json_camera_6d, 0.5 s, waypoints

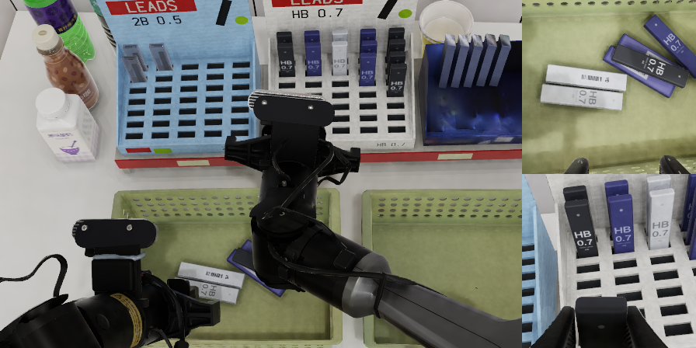R 40 -63 810, 9 -57 82, 99 10 -4, 19. L -89 128 727, 29 0 96, 96 -3 -29, 30. Camera 879, -10 -45 -89
{"right": {"position": [0.040, -0.063, 0.810], "rotation": [0.055, -0.818, -0.573, 0.994, 0.097, -0.042], "gripper": 0.019}, "left": {"position": [-0.089, 0.128, 0.727], "rotation": [-0.027, -1.000, 0.009, 0.957, -0.028, -0.290], "gripper": 0.030}}

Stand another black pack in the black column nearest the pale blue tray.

{"right": {"position": [0.025, -0.081, 0.835], "rotation": [-0.070, -0.774, -0.629, 0.994, 0.001, -0.112], "gripper": 0.008}, "left": {"position": [-0.087, 0.130, 0.729], "rotation": [-0.093, -0.995, 0.029, 0.951, -0.098, -0.292], "gripper": 0.031}}
